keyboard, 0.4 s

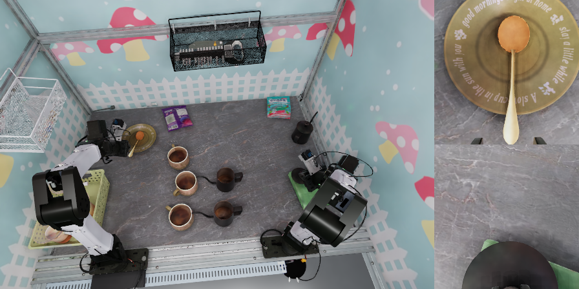R 333 868 419, -32 76 56, 86 -2 51, 15. L -415 840 544, 8 82 57, 99 1 -16, 35. Camera 933, -2 84 55, 100 2 0

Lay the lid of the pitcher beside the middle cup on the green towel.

R> z21
